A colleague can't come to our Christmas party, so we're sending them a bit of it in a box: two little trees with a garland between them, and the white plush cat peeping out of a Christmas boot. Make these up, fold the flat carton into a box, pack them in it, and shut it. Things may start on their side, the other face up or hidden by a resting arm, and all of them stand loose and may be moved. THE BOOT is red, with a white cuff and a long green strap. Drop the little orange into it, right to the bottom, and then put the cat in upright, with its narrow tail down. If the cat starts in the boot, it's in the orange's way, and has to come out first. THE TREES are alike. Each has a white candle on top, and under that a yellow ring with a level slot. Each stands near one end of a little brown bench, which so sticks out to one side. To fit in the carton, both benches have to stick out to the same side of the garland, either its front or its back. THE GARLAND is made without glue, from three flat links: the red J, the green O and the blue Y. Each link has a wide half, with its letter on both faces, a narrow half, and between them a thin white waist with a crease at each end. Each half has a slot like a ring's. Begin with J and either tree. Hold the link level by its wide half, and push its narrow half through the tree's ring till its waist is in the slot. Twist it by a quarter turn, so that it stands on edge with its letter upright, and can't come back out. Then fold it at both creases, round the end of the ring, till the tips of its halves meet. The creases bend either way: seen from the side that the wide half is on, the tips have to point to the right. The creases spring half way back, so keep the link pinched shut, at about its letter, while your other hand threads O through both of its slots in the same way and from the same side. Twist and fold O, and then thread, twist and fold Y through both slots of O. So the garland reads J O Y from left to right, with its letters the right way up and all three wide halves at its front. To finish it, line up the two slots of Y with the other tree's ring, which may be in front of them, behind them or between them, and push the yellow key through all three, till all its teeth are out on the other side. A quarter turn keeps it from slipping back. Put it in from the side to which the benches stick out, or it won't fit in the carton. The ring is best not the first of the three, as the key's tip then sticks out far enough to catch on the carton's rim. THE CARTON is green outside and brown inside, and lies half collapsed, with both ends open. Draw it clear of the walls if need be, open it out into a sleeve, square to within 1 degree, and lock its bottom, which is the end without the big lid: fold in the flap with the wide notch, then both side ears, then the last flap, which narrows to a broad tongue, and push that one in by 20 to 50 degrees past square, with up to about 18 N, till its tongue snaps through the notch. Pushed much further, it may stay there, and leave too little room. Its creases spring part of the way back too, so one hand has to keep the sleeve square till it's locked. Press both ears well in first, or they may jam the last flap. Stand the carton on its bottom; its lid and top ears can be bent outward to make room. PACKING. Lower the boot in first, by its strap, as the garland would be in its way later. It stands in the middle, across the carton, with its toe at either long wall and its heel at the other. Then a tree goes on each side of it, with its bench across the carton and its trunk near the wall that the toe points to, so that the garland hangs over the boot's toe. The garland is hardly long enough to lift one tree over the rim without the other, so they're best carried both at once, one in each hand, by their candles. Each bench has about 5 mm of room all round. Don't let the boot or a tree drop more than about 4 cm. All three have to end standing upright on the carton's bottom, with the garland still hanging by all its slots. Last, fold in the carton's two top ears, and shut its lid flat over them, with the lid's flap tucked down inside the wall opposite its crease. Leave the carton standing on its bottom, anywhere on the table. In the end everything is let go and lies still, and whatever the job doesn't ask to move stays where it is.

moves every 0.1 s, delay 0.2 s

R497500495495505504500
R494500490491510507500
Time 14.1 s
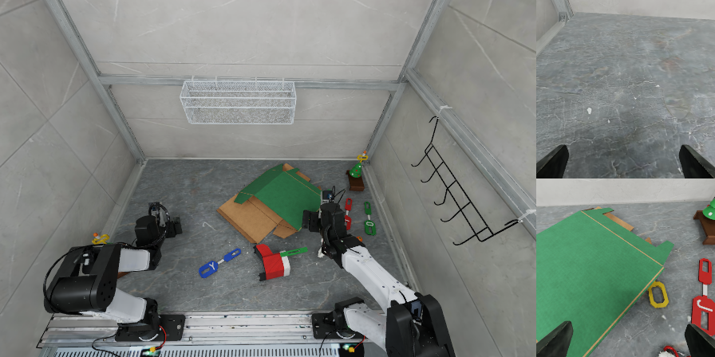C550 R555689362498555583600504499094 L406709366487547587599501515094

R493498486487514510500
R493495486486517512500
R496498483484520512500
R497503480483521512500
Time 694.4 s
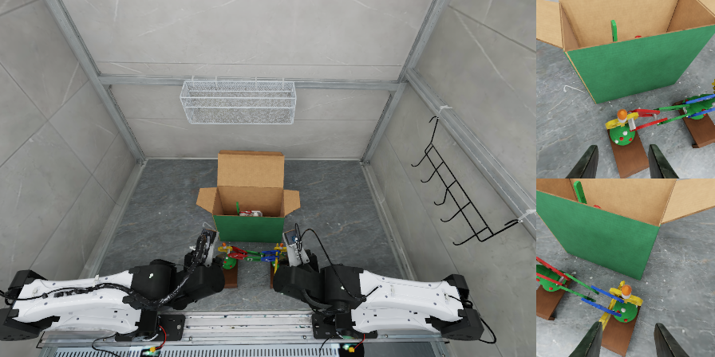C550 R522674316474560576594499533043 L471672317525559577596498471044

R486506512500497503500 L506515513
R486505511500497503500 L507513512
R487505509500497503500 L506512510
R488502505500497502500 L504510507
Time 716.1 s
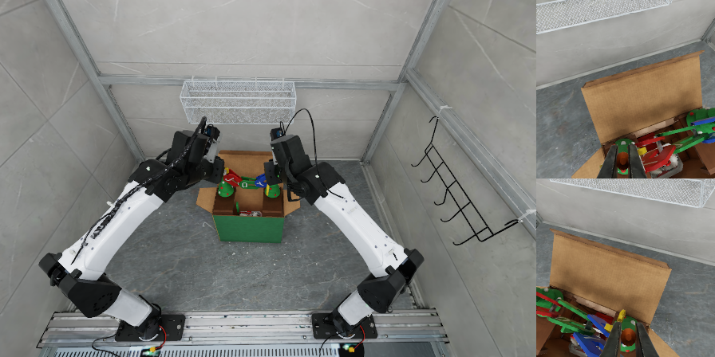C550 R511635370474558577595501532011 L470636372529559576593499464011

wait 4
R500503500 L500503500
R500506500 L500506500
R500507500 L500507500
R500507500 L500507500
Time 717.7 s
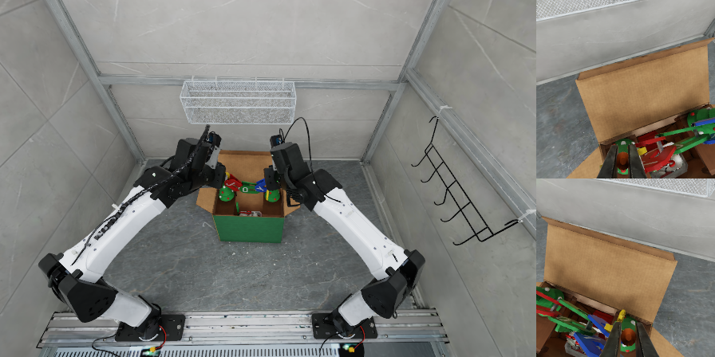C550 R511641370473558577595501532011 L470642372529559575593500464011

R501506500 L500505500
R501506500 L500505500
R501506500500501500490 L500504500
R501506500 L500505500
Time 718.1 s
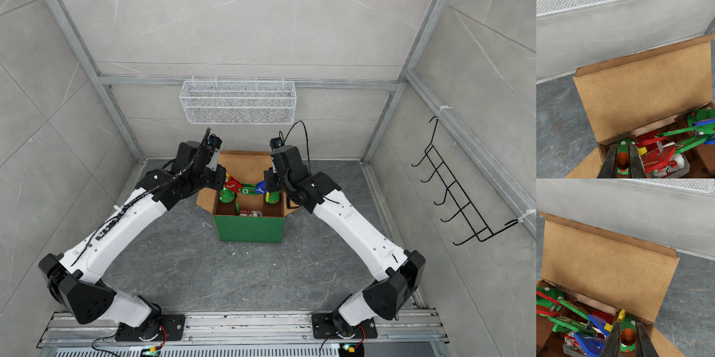C550 R511644369473558577595501532011 L470644372529559575593499464011

R502506500 L500505500
R502506500 L500505500
R502506500 L500505500
R502506500 L501506500500500500490
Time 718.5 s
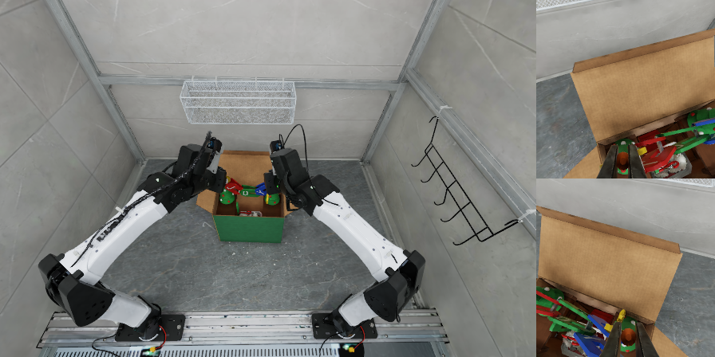C550 R511646369474559577595501532011 L470647371529559575593500464011

R502505500 L501504500
R502506500 L500505500
R502506501 L500506500
R502506501 L500506500
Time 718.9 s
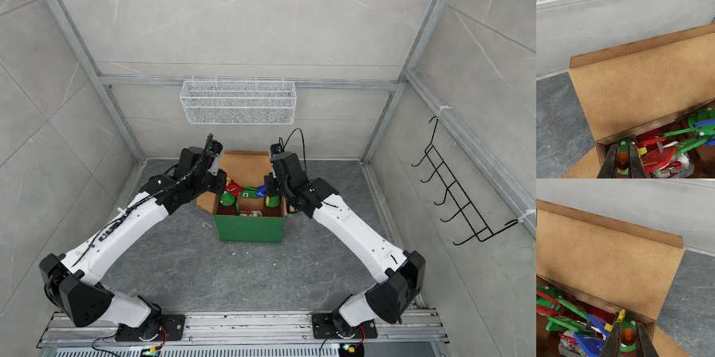C550 R511649369474559577595501532011 L470649371529559575593500464011

R502506501 L500506500
R502506501499501500490 L500506500
R502505500 L500505500
R502506501 L500505500
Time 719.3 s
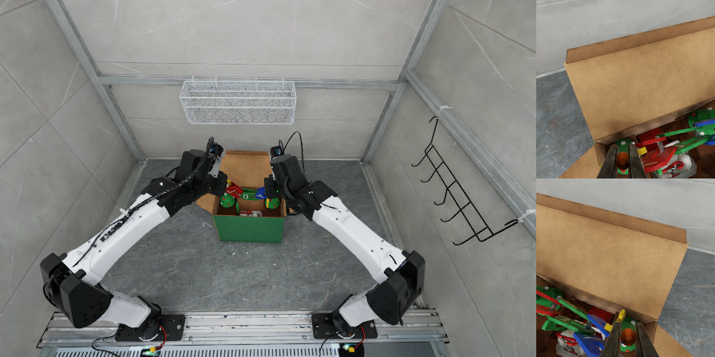C550 R511651369474559576595501532011 L470651371529559575593500464011

R502508501 L501505500
R502508501 L501505500
R502508500 L500506500
R502507500 L500506500
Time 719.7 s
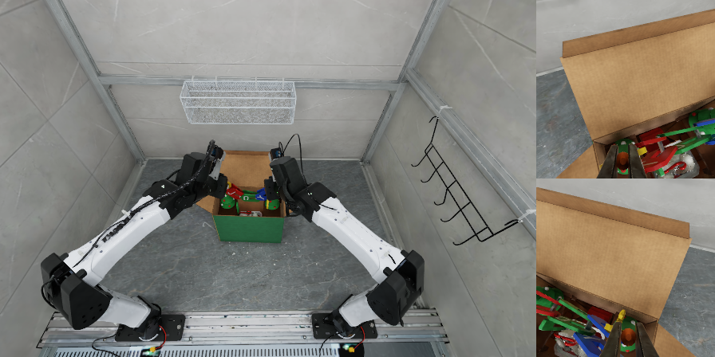C550 R511654369474559576595501532011 L470654371529559575593500464011

R502506500 L501505500
R502506501 L501505500
R501507501 L501506501
R501507501 L500506500
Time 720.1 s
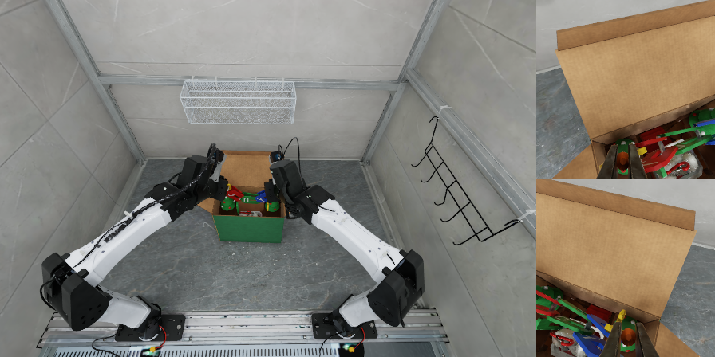C550 R511656369474559576595501532011 L470656371529559575593500464011

R501507501 L500506500
R501507501 L500506500
R502506501 L501504500
R502506501 L501505501
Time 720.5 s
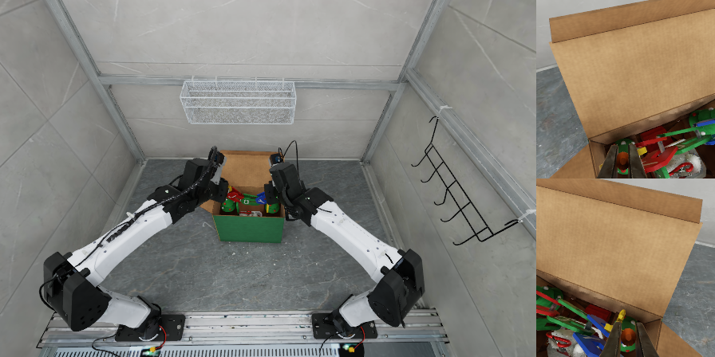C550 R511659369474559576595501532011 L470659371529560575593500464011

R502506501 L501506501
R501505501 L501506500
R501507500 L500506500
R501507500 L500506500
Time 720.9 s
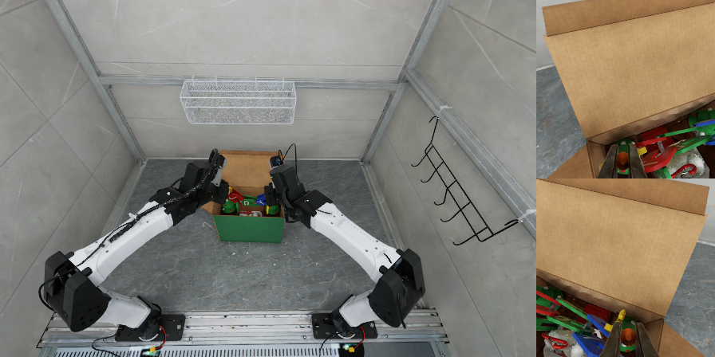C550 R511661369474559576595501531011 L470662372529559575593500464011

R501507500 L500505500
R501507501 L500505500
R501507501 L501506500
R501506501 L501505500
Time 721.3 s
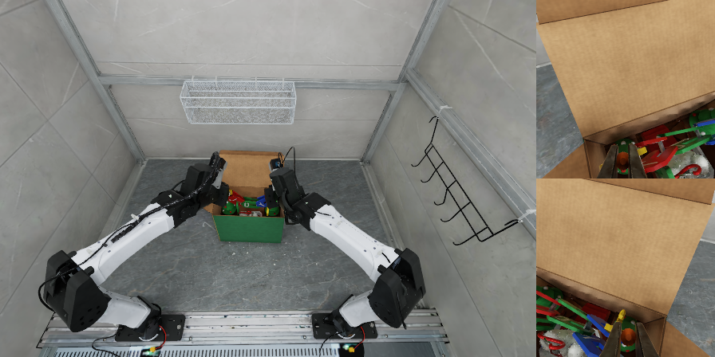C550 R511664369474559576595501531011 L470664371529560575593500464011

R501507501 L501506501
R501507501 L501506501
R501507501 L501506500
R501507501 L500507500
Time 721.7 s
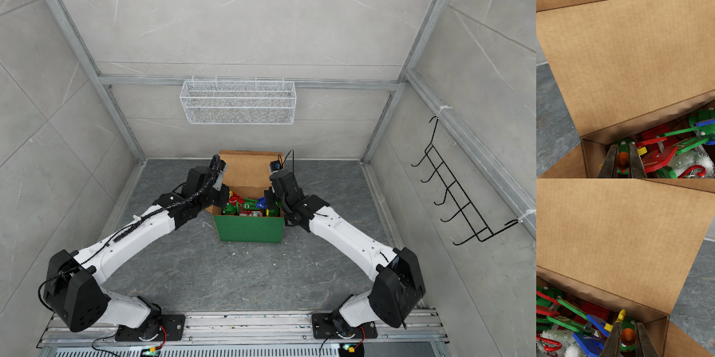C550 R511666369474559576595501531011 L470666371529559575593500464011

R501507501 L500507500
R501507501 L501506501
R501508501 L501506501
R501508501 L501506501
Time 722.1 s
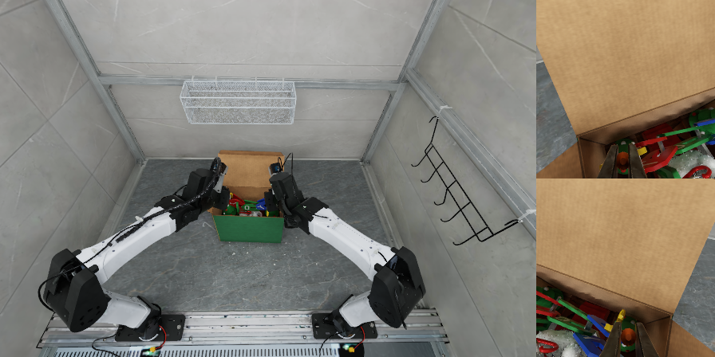C550 R511669369474559576595501531011 L470669371529559575593500464011

R501508501 L501507501
R501509500 L501509500
R501510500 L501509500
R501510500 L500509500
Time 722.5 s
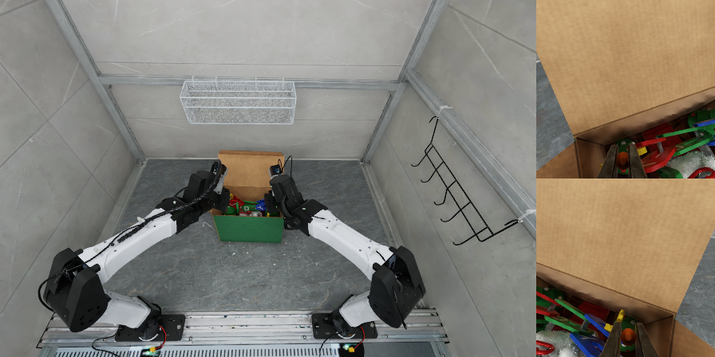C550 R511671369474559577595501531011 L470671371529559575593499464011

R501510501 L501509501
R501510501 L501510501
R500510501 L501509501
R500512501 L501511501
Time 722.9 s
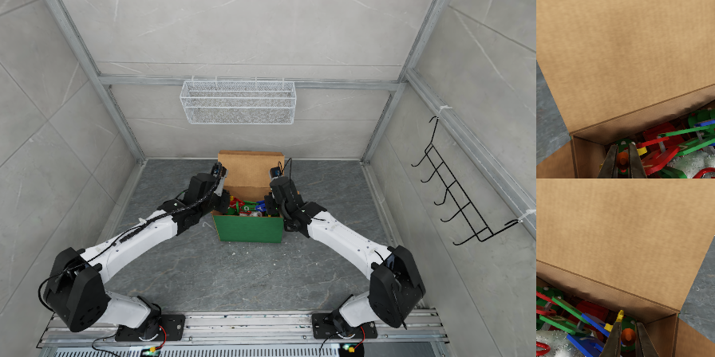C550 R511673369474558577595502531011 L470673371530558576593499464011

R500513501 L501512501
R500513501 L501513501
R501516500 L500516500
R501519500498500498490 L500519500497500502490
